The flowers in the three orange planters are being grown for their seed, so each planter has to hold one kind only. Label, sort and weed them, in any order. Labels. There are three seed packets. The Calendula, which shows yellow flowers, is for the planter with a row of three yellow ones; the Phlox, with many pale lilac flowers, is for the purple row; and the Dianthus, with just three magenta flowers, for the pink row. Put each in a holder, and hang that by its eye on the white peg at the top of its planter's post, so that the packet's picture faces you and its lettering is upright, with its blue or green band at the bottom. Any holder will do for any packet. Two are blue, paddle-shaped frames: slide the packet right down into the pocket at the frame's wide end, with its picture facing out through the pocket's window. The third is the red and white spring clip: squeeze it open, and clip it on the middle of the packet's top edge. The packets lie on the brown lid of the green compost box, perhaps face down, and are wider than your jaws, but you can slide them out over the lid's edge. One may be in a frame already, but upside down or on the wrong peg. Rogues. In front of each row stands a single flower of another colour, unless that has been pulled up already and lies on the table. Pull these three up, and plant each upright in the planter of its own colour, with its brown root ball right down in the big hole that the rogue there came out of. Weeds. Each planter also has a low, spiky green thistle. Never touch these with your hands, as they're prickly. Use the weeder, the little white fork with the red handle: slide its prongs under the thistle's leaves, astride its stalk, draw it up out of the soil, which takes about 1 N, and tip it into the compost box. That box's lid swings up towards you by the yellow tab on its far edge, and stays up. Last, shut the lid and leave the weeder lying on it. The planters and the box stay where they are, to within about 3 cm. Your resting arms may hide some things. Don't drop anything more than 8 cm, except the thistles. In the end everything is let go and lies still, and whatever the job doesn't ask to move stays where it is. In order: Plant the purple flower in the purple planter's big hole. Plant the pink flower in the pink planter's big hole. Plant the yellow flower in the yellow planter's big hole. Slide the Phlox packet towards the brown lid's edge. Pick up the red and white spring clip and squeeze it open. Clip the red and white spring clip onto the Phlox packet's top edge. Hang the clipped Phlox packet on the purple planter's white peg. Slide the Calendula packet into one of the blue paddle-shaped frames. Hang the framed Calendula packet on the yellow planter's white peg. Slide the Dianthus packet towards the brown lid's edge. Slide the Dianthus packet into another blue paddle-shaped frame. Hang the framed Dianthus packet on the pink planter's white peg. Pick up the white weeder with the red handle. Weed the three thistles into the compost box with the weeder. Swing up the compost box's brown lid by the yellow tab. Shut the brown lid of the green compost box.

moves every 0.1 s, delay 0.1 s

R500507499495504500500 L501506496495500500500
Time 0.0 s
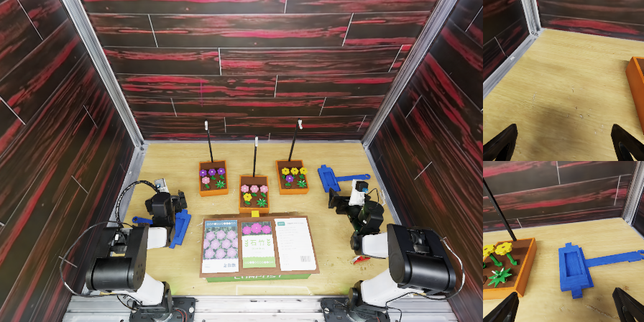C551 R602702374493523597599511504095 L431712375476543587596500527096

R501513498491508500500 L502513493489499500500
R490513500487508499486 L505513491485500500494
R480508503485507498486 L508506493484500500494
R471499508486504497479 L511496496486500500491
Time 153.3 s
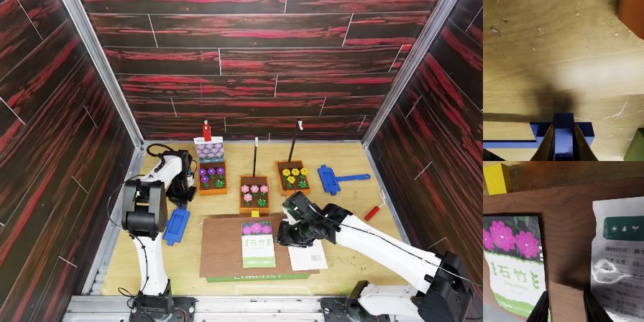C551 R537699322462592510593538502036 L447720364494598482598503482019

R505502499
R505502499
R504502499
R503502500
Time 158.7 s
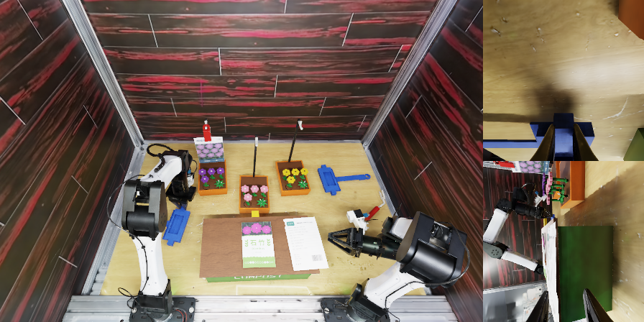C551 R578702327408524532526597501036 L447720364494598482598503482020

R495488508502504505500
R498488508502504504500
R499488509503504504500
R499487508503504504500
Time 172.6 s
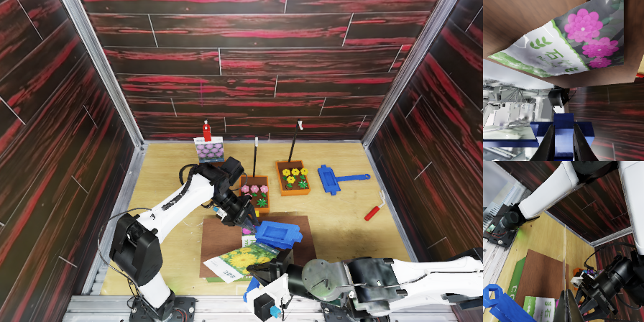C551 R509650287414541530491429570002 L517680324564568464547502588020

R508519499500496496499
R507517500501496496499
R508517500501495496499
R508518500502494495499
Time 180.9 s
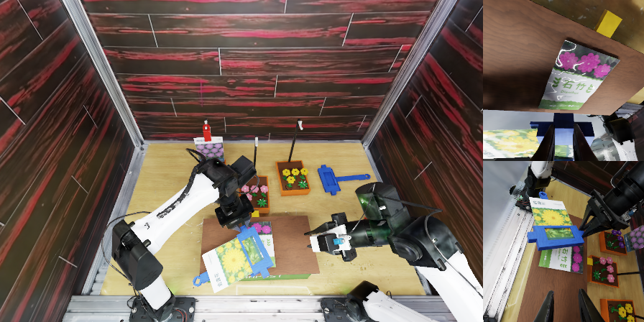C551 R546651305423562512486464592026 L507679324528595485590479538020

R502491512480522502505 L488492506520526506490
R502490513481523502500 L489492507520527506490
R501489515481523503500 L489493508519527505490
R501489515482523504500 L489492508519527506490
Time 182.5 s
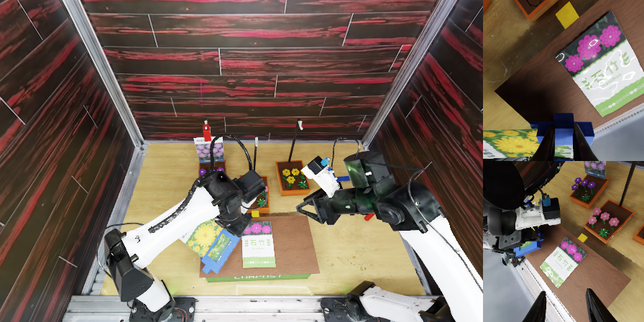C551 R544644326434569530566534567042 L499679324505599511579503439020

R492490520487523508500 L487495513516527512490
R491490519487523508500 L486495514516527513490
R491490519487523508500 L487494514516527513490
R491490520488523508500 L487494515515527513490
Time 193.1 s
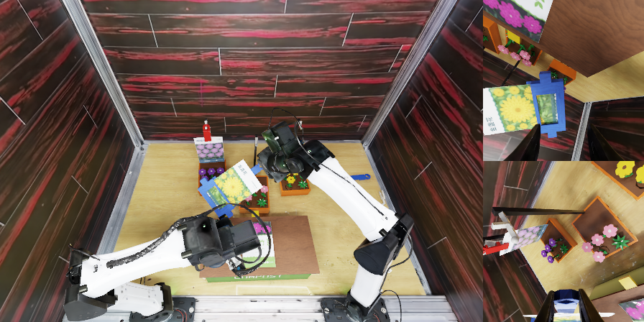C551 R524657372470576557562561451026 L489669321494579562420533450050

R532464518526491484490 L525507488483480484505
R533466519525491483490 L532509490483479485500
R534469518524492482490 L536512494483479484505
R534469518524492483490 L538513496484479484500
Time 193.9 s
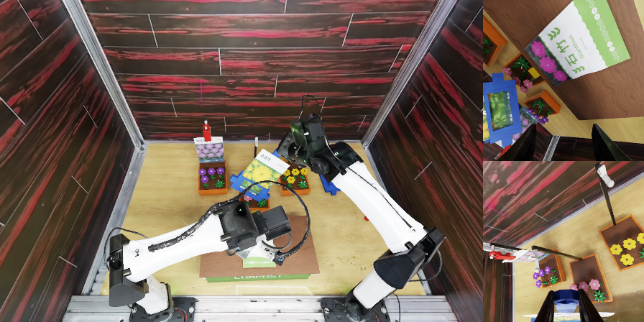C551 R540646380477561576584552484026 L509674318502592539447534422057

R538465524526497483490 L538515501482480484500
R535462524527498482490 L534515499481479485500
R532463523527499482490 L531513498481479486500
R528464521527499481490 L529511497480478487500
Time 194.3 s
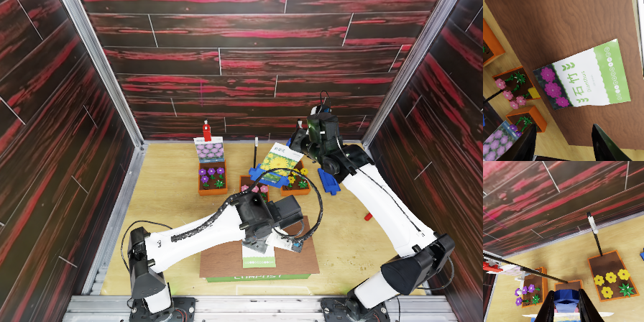C551 R550641387483549585592538496026 L520678319508596527466528410057

R525465519526499480490 L528511497480478488500
R522466517526499479490 L529514499480477488500
R520466516526500479490 L530516500480477488500
R516472515524500482490 L524526503484481492500
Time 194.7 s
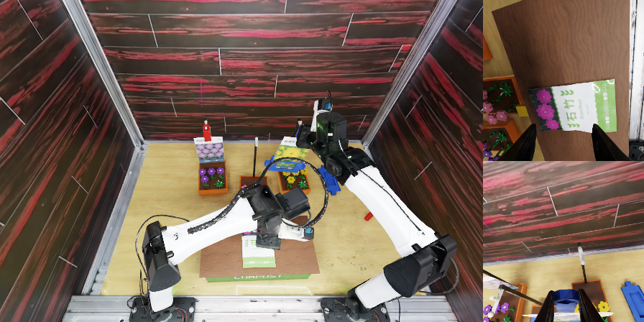C551 R556638394488536592598518506026 L528681319515598513487515402057

R514476516521501486490 L518535506487485495500
R511478511518501491490 L511532505491490497500
R509488513514501495490 L504532503493493500500
R507502515510502498490 L501529502495496500500
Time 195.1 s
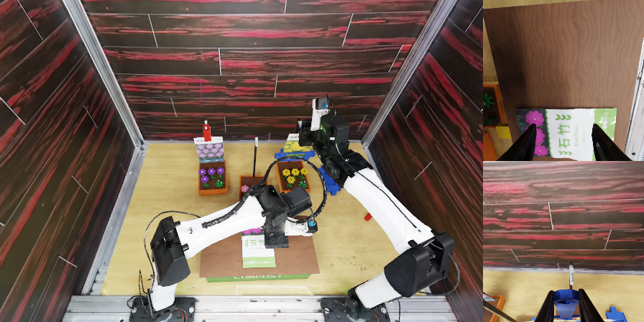C551 R559636399490523597600501510026 L533691320517598505500505400057

R506513516507502500490 L500522501496497500500
R503521516504502501490 L499515501497497500500
R503528513502502501490 L500508502497497499500
R503527510501501501490 L499507501497497500500
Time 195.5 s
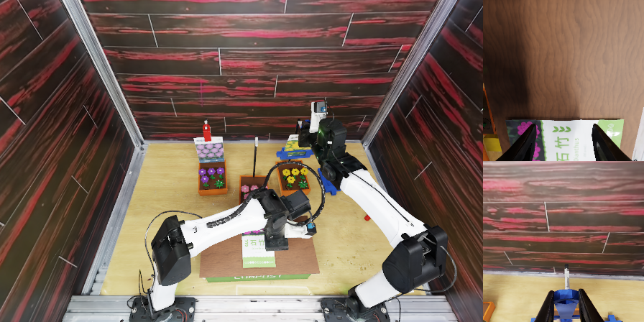C551 R560642402492522597600499508026 L533694320517598504500504400057

R503523507501501501490 L497507500497497500500
R503513506502501502490 L497507500497497501500
R502510504503501502490 L497506500497498501500
R503509504502501502490 L499503500
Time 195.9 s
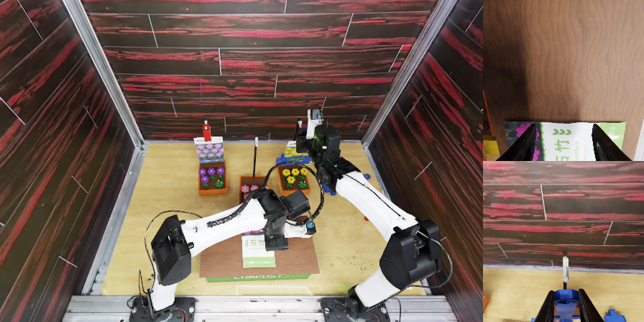C551 R560651404493525596600498508026 L533695321518598504502503400057

R503511503 L499503499
R503511503 L499503499
R503511503501501502490 L499502499
R503509504
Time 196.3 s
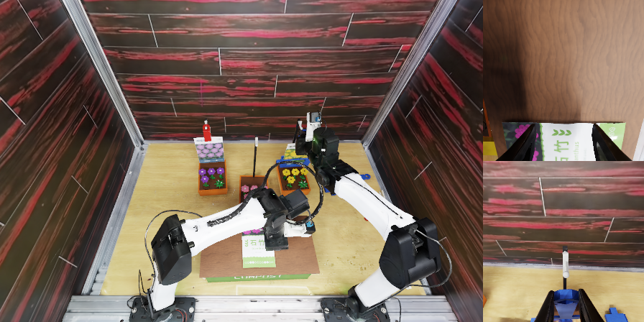C551 R560655404493527596600498508026 L533696321518598502503502400057

R503508504
R503509503501501502490
R503508502
R502505502
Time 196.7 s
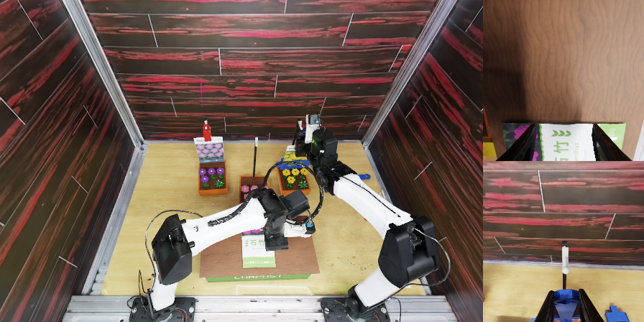C551 R561657404493527596600498508026 L533696321518598502503502400057

R503502502502502502490
R503501502503502502490
R502501502503501502490
R502501502502501502490
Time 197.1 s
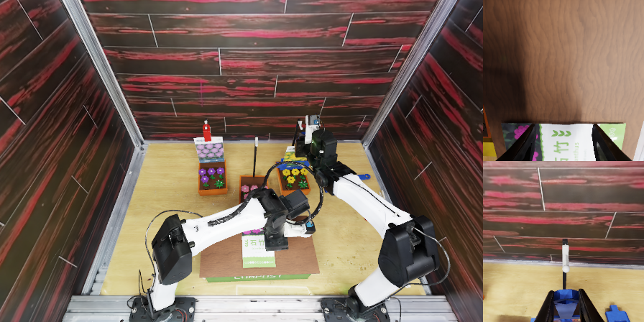C551 R561658404493528596600498508026 L533696321518598502503502400057

R502500502
R502499502
R501499501
hold
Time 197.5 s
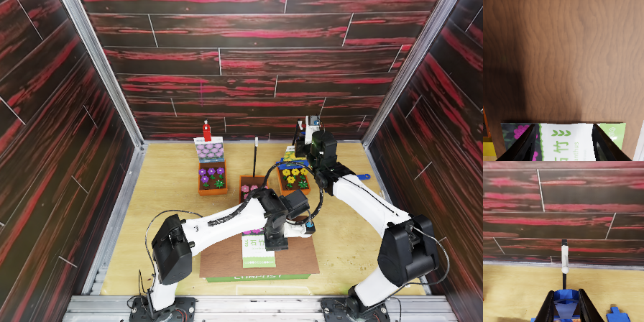C551 R561658405493526596600499508026 L533696320517598502503502400057

hold
hold
hold
hold
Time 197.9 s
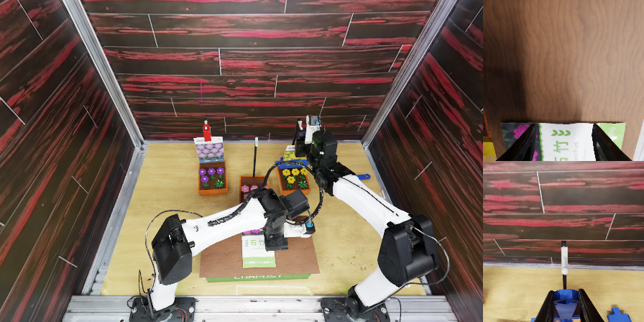C551 R561658405493526596600499507026 L533696320517598502503501400057

R500501503497500500490 L500507501499500502500
R500500506495500499490 L500514501498500504500
R500498509493500499490 L500518501498500504500
R500494510492500499490 L500517502498500504500
R499493506494500500490 L500509502
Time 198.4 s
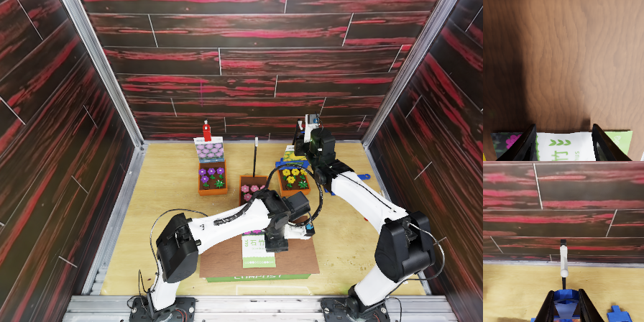C551 R561659407494530595600499506026 L533700320513599500503499400057

R499496503494499500490 L501502503
R499501499495499500490 L499502503500499500500
R499501499496499500490 L497502502500498500500
R499498499 L494502502
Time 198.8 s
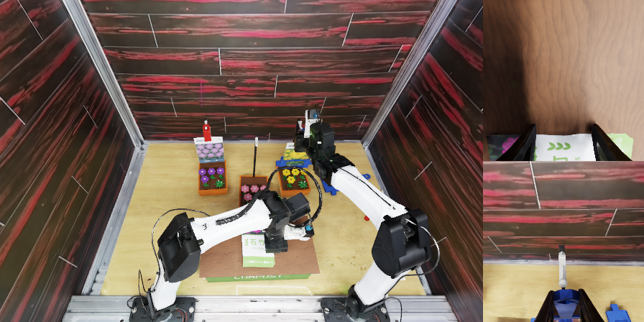C551 R561658409495533594600499506026 L532701320512599499503499400058

R499496499 L492502502
R499495500 L490502502
R499496500 L489501503
R500498500 L484502502
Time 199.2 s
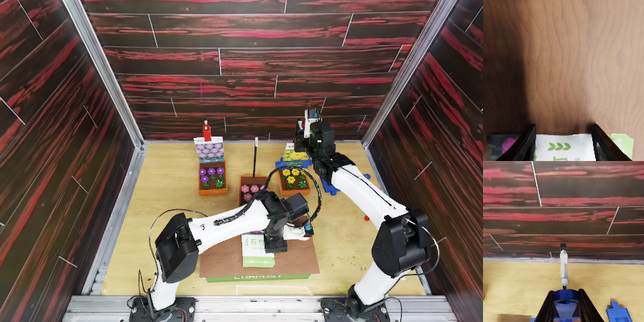C551 R561658408494535593600500507026 L532701320514599500503499400058

L480502502
L474502501500499503500
L470501500500499504500
L466502499500499505500
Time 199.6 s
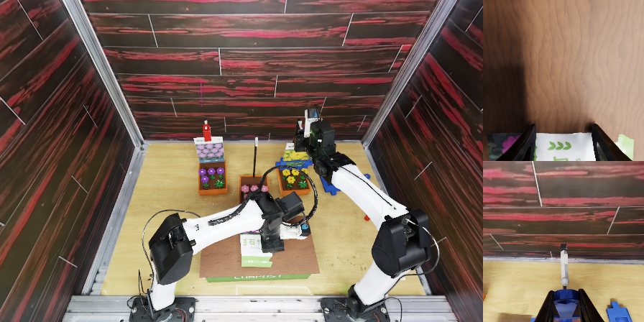C551 R561658408494535593600500507026 L530701321517598500504499400058

L464502499500499505500
L463503498500500506500
L462503498500500506500
L463504497500500506500
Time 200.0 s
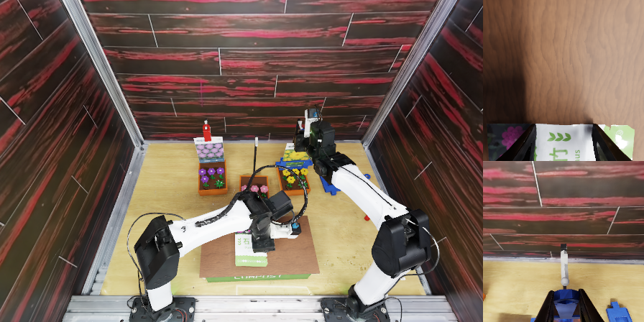C551 R561658408494535593600500507026 L523700321519598500505500400058

L462505497499500507500
L461505497499501507500
L461505496499502507500
L461506495500502508500
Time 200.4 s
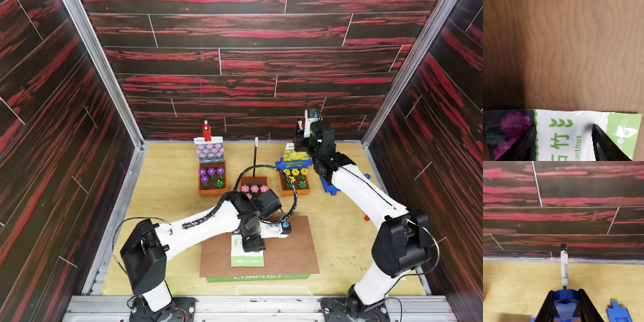C551 R561658408494535593600500507026 L516700321520598501506499400058

L461506495500502508500
L462506495499502508500
L461506495499502508500
L461506494499502508500
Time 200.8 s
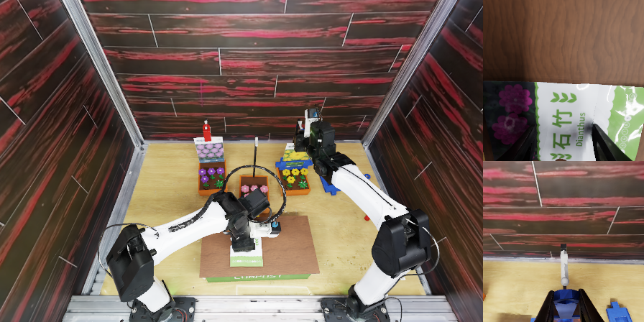C551 R561658408494535593600500507026 L509700321520598501506500400058

L461506493499502508500
L468506493499502508500
L470506493499503508500
L471506493498503507500
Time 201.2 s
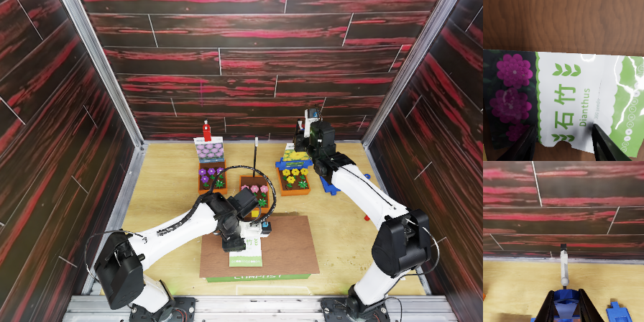C551 R561658408494535593600500507026 L502700321519598502506501400058

L470506493498502507500
L474506492498502507500
L477506492499502507500
L479505493499502507500
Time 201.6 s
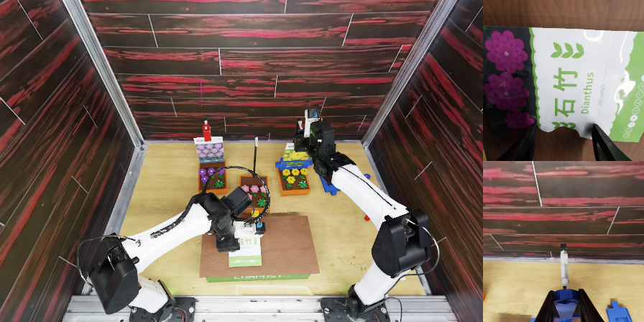C551 R561658408494535593600500507026 L498700321519598502506501400058

L478505493499502506500
L478504494499502506500
L478504494499502505500
L482503495499502505500
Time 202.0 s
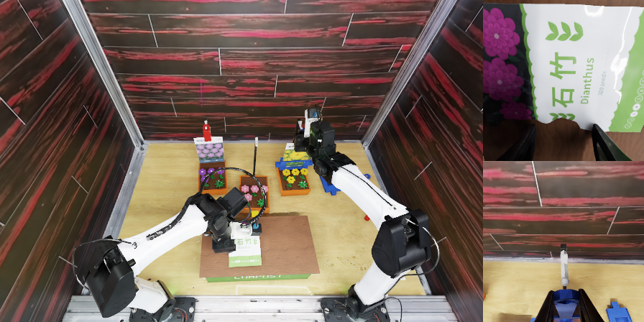C551 R561658408494535593600500507026 L494701321517599501505500400058

L487502495499502505500
L489502496499501504500
L489502496499501504500
L489502496499501504500
L489502496500501505500
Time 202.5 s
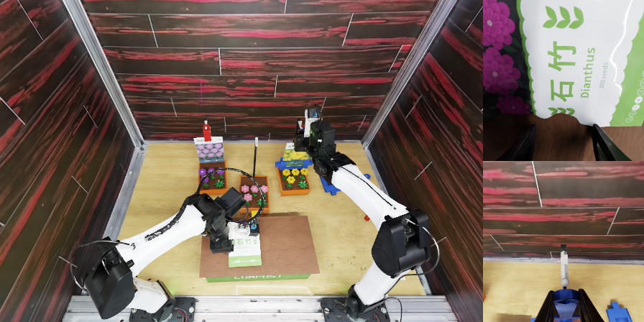C551 R561657408494535593600500507026 L493701321517599501505500400058

L490502496500501504500
L490502496499501504500
L492502496499500504500
L494502496499500503500
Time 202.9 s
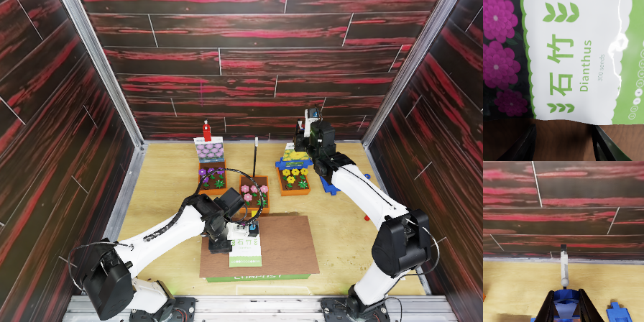C551 R561657408494535593600500507026 L492701321516599501504501400058

L494502496499500503500
L494502496499500503500
L495502497499500503500
L496502497
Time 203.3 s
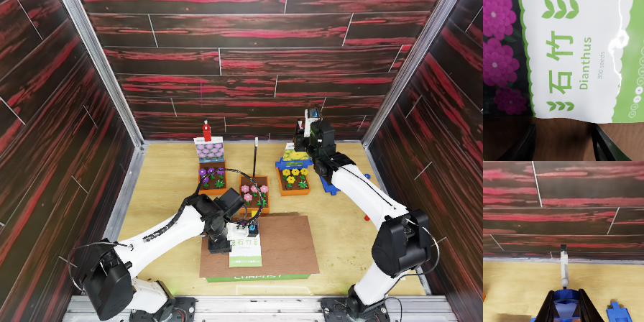C551 R561657408494535593600500507026 L491701320515599501504501400058

L496502497
L496502497
R500500501 L496502497
R500500502 L496502497
R500500504 L496502497
R500500506 L496502497
R499500508 L496502497
R499500508 L496502497
R498499508 L496502497
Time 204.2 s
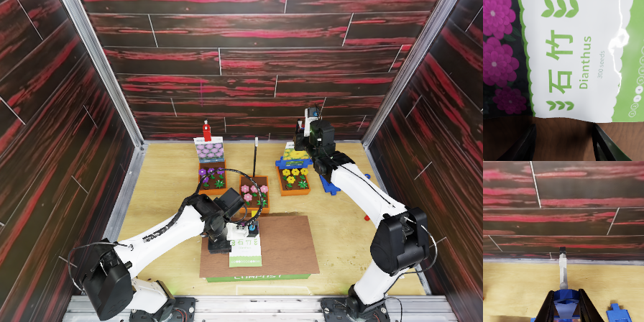C551 R561658410494535594600500506026 L491701320515599501504501400058

R498499509501500500490 L496502497
R499501508 L497502497
R499501508 L496502497
R499501509 L496502497
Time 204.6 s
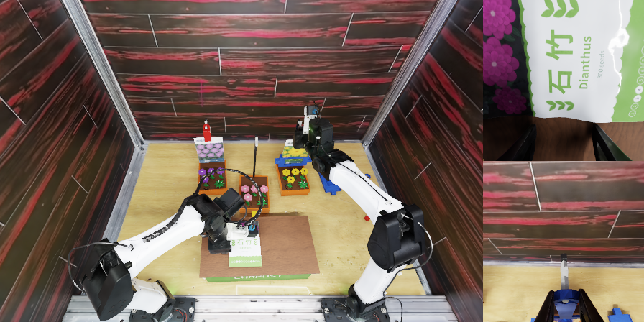C551 R560657412494534594600500506026 L491701320515599501504501400058

R500501508 L497502497
R500504506 L496502497
R499506504499500499490 L496502497
R498504503 L496502497
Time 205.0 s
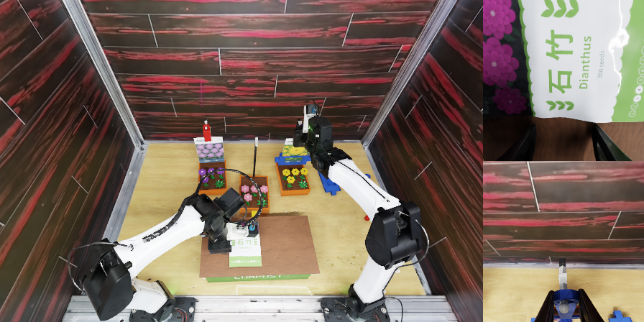C551 R561658414495534594600500506026 L491701320515599501504501400058

R498503503 L497502497
R498503502 L497502497
R498503501 L496502497
R499503501 L496502497
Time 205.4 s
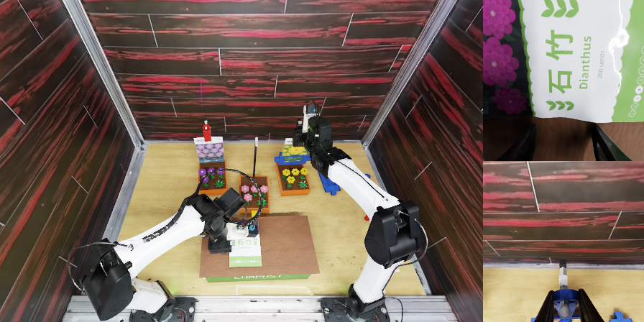C551 R561658415495534594600500506026 L491701320515599501504501400058

R499503501 L496502497
R499503501 L497502497
R499503500 L497502497
R499503500 L496502497
R499502500 L496502497
R499502500 L497502497
R500502499 L496502497
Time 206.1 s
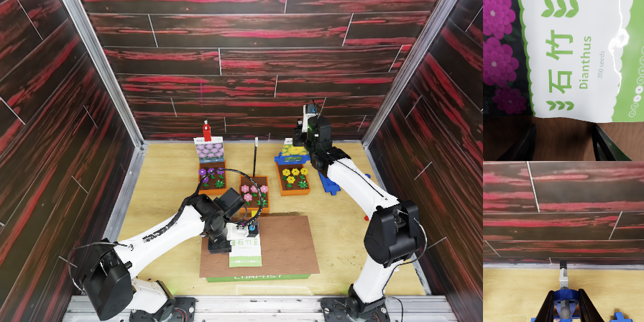C551 R560658415495534594600500506026 L491701320515599501504501400058

R500502499 L496502497
R501502499 L496502497
R501502499 L496502497
R501502499 L496502497
R500502499 L496502497
R500502499 L496502497
R500502499 L497502497
R501502499 L497502497
R501502499 L496502497
R501502499 L496502497
R500502499 L496502497
R500502499 L496502497
R501502499 L497502497
R501502499499500500521 L503498497
R501502499499500500521 L509495497
R500501499499500500515 L507487496498500503500
